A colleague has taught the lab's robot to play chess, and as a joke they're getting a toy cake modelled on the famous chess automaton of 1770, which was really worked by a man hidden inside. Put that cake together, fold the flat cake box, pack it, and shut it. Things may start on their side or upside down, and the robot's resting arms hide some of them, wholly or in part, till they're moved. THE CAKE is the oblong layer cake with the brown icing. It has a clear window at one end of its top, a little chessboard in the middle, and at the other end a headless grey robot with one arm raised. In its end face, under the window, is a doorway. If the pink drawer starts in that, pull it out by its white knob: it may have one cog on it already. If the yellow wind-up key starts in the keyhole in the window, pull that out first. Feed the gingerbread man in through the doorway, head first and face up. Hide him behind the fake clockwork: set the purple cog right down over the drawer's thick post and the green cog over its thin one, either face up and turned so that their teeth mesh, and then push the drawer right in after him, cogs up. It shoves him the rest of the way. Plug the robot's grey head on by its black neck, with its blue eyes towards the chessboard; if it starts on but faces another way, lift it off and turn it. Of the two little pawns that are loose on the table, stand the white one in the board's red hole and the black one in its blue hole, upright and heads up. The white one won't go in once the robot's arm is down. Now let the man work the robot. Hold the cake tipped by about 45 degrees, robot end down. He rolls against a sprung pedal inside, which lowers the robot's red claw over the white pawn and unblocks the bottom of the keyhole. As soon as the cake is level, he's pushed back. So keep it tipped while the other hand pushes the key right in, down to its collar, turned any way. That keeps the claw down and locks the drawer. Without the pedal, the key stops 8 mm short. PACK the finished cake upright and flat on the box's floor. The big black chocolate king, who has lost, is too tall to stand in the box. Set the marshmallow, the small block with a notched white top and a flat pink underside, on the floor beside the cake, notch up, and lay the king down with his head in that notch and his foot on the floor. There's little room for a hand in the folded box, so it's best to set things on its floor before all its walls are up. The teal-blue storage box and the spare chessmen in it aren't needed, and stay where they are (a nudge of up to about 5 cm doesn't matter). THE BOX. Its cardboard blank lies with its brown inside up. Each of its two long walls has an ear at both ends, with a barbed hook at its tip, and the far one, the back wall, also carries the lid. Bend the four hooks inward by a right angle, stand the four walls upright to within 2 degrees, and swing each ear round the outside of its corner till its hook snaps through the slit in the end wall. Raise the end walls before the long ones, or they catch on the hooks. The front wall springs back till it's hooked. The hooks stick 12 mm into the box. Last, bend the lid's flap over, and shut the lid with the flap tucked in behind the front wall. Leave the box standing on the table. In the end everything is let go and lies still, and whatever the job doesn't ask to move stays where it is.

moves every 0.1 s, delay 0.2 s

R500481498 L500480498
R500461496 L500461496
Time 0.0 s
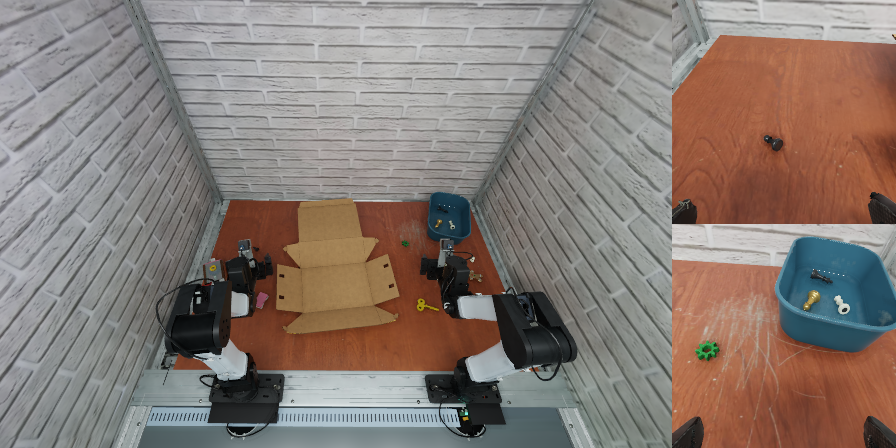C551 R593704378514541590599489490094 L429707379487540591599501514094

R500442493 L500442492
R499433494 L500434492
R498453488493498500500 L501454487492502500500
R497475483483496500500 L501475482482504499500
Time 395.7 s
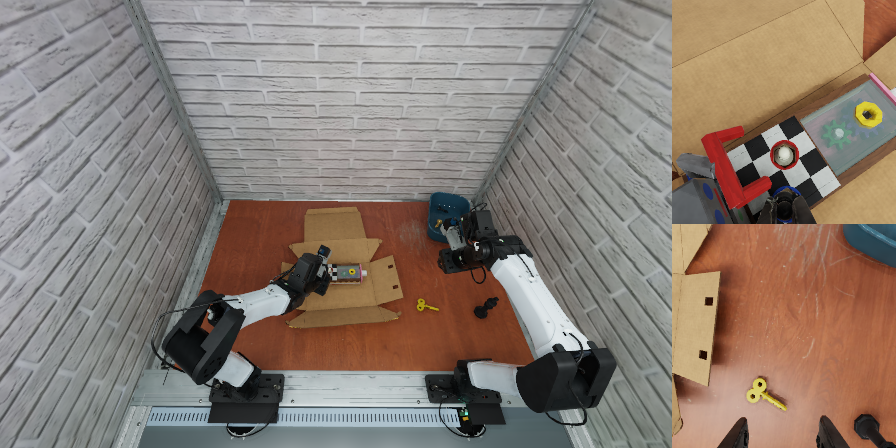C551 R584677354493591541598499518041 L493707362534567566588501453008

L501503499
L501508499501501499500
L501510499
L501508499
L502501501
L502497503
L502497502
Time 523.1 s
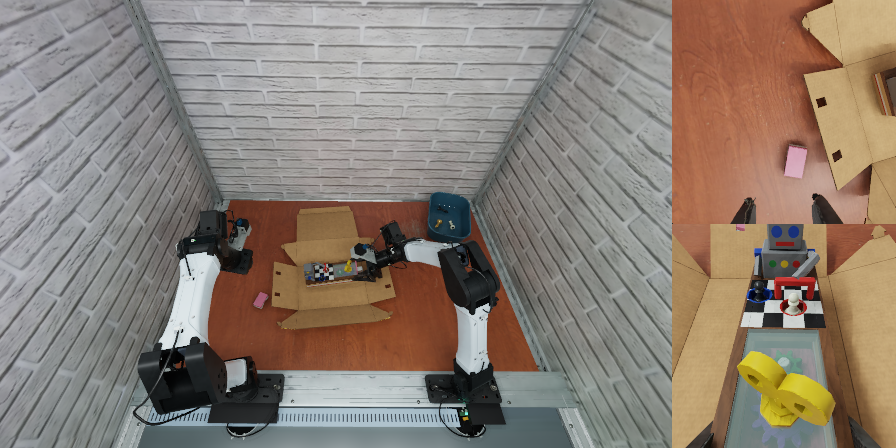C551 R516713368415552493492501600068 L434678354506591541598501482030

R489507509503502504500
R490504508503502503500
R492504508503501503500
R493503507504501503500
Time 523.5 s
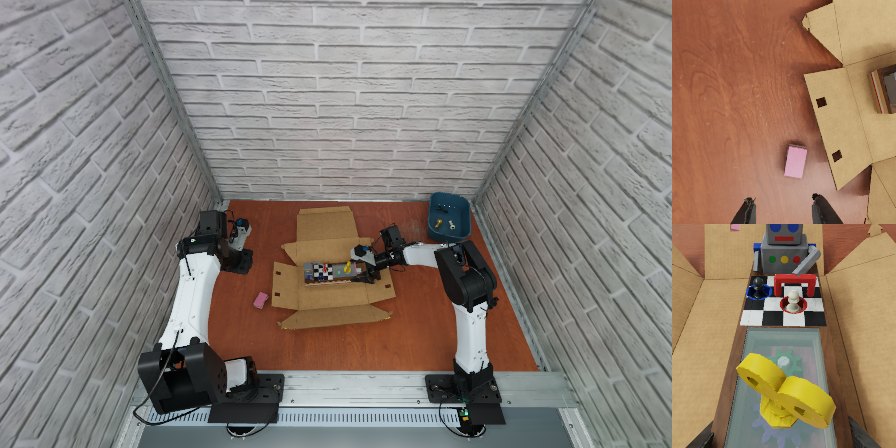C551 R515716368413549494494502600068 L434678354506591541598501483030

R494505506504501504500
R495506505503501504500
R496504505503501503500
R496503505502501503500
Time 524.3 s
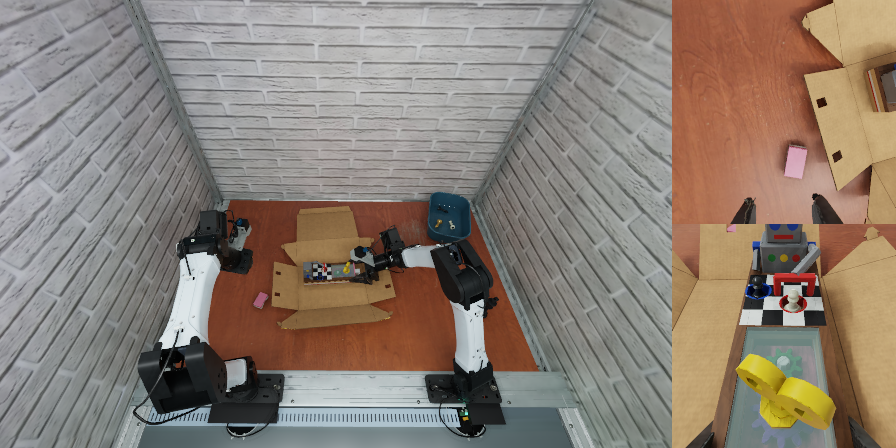C551 R514718369411545495494500600068 L434678354506591541598501483030

R497502504
R497502504
R497503504
R497503504
R497502504
R497503504
R497503504
R497502504
R497503504
R497503504
R497502504
R497503504
R497502504
R497502504
R497503504
R497503504
R497503504
R497503504
R497503504
R497503503
R498502503
R499502502
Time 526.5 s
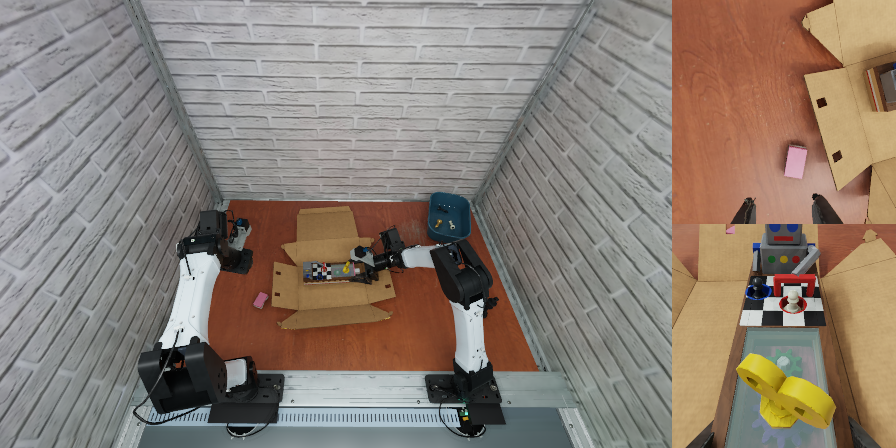C551 R514718369410544495494500600068 L434678354506591541598501483030

R500502501
R500502501
R500502501501501499521
R500502501500501499521
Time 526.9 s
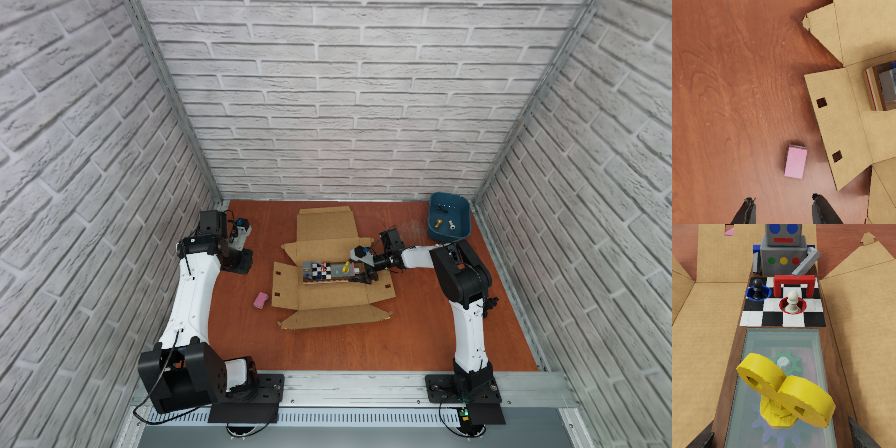C551 R514718370410544495494499600068 L434678354506591541598501483030

R500501501501500499513
R499498501
R499496501
R499495501
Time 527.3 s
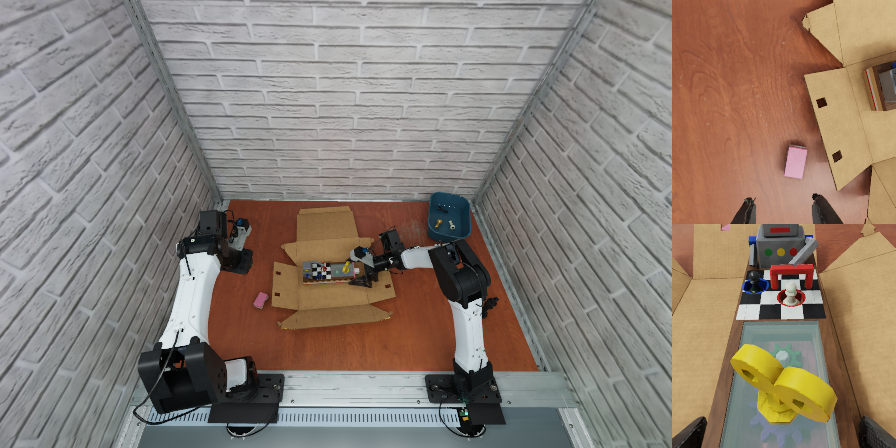C551 R514720370410544496496501600088 L434678354506591541598501483030

R499495501
R499495501
R499495501
R499495501
R499495501
R499495501
R499495501
R499495501
R498495501
R498494502
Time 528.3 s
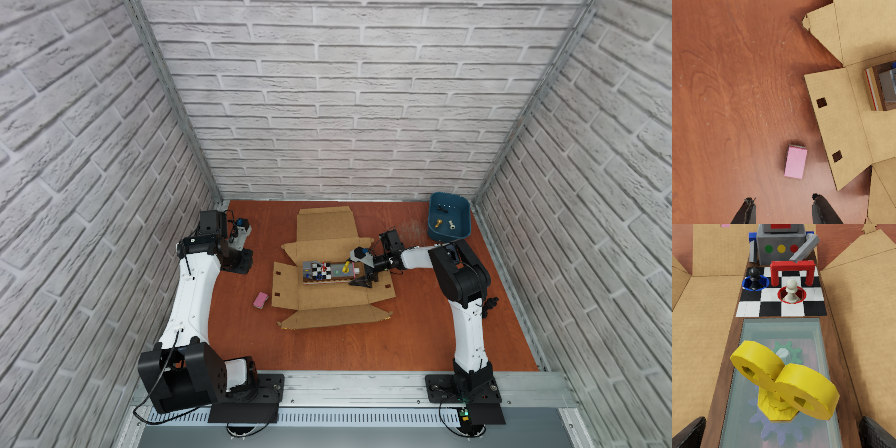C551 R514720370411545496495501600088 L434678354506591541598501483030

R498494502
R498494502
R498494502
R498494502
R498494502
R498495502
R499495501
R499496500
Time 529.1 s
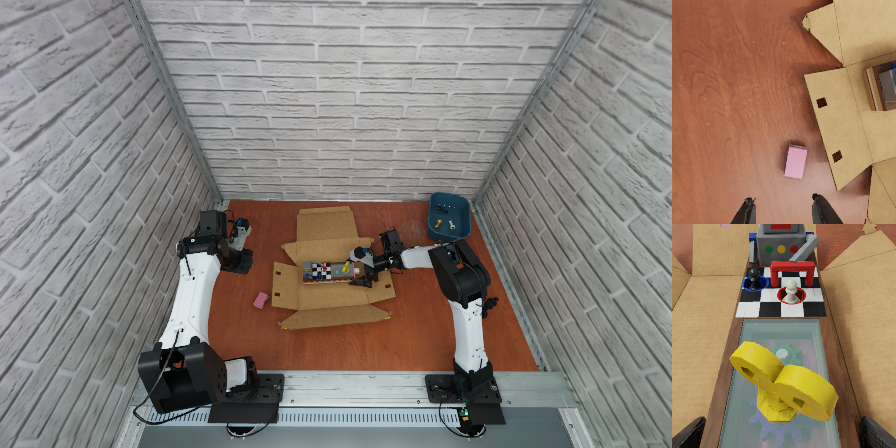C551 R514720370411545496495500600088 L434678354506591541598501483030

R499496500
R499496500
R499496500
R499496500
R499496500
R499496500
R499496500
R499496500
R500497500
R500498501
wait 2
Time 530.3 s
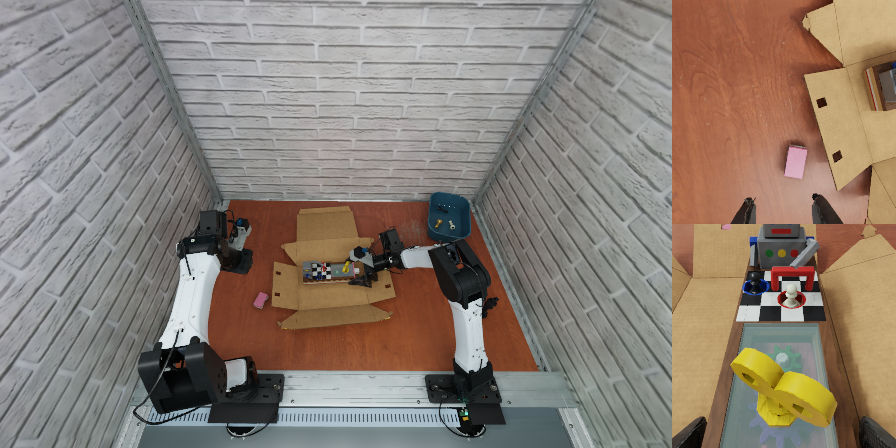C551 R514719370411545496495500600088 L434678354506591541598501483030

R507492501 L502513495499503501500
R514485501 L503527490498505501500
R518480502 L504537486497507501511
R520479502 L504535487500509502511
R519483502 L503527492503510502505
R518482499 L504526493504510502506
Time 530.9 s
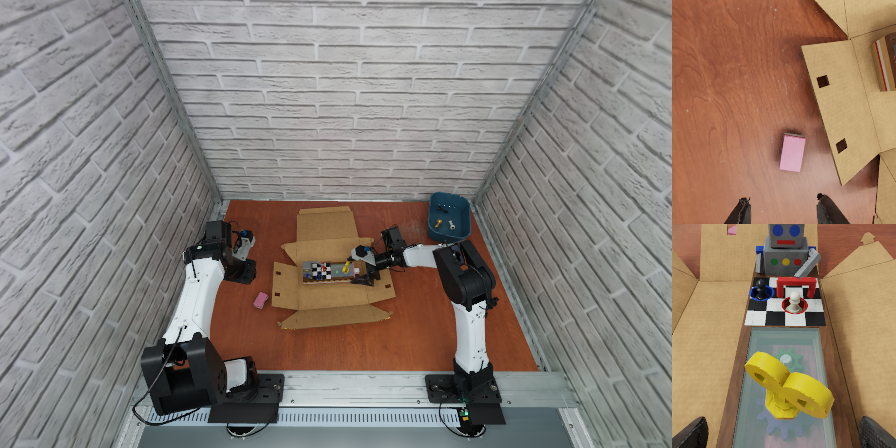C551 R516715370411546496494498600088 L435689349508594534598499480038

R516478497497499501500 L504528494503511501506
R514478497497499502500 L505522496503510501500
R514472498498500502500 L505520498504509500500
R516469497497501502500 L505518499504509500500
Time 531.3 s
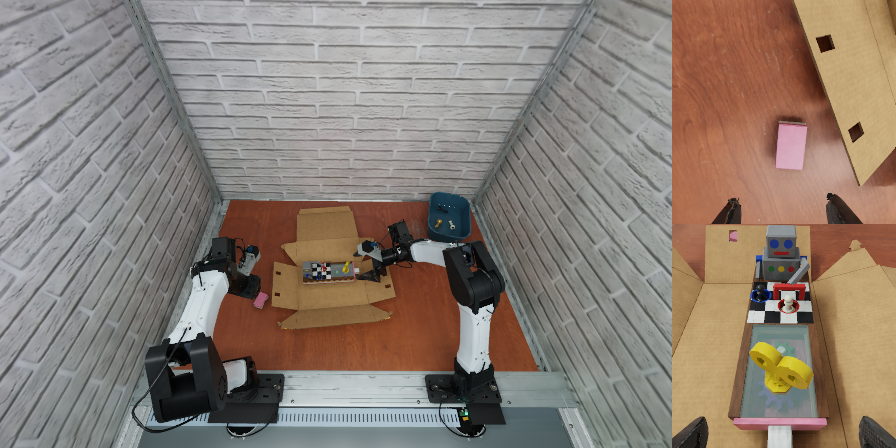C551 R521710371412547497495497600088 L435701344508595530596500473046

R523473494494508498500 L505525499503508500500
R530476492492515496500 L504528501503506500500
R535484490490521493500 L504519504504505499500
R537493489487524491500 L503508506504504499500
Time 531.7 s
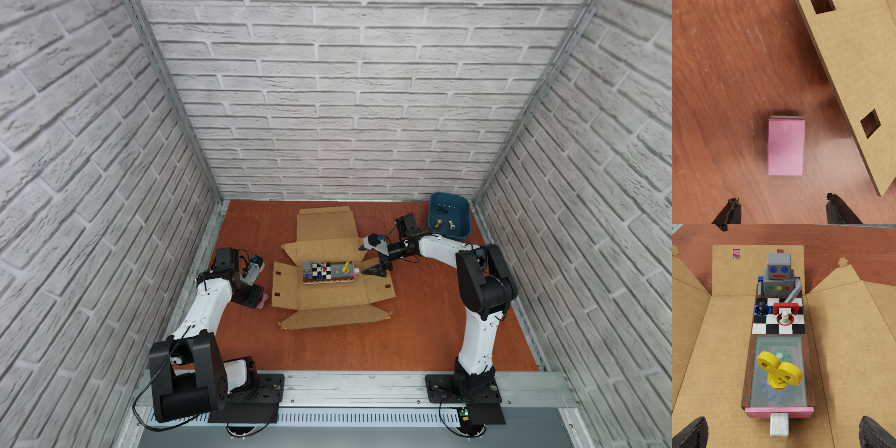C551 R525700370412547500498497600088 L436710341509595529594501467046

R537499493486526490500 L503498508505503499500
R538501495486527490500 L503496507504503499500
R539501495486528489500 L503497503502503499500
R540500494486528489500 L504498502501503498500
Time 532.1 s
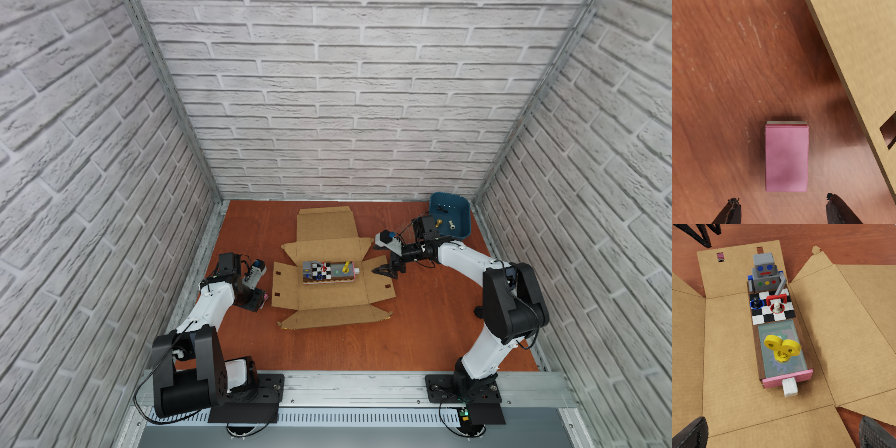C551 R535693366417553515519502598088 L436714342509595530594502466046

R541501493486529489500 L504498501501502498500
R542503491485529490500 L504498501501502498500
R542504490484529490500 L504498501
R542505490484529490500 L504498501
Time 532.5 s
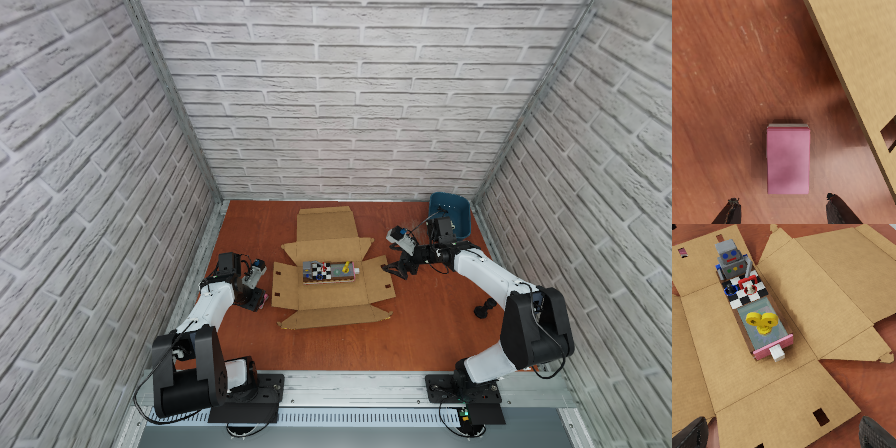C551 R545688365428562531543505590088 L436714342509595531594502465046

R542505490484529489500 L504498501
R542504490485529489500 L504498501
R543501490486529489500 L503498501
R543497492488529490500 L502498501
